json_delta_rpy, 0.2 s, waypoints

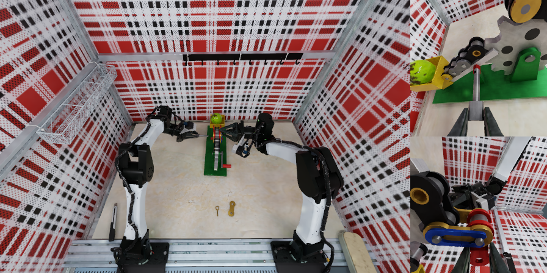R 441 -28 248, 8 100 -1, -12 2 99, 21. L 499 109 160, 10 -88 -47, -94 7 -32, 18. Camera -50 52 806, 64 0 -77, -1 -100 -1

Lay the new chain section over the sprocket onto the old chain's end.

{"right": {"position": {"x": 18.5, "y": -4.3, "z": -21.4}, "rotation": {"roll": 1.7, "pitch": 18.2, "yaw": 0.4}, "grip": 0.07}, "left": {"position": {"x": -0.4, "y": 0.0, "z": 0.6}, "rotation": {"roll": 0.0, "pitch": 0.0, "yaw": -0.1}, "grip": 0.03}}
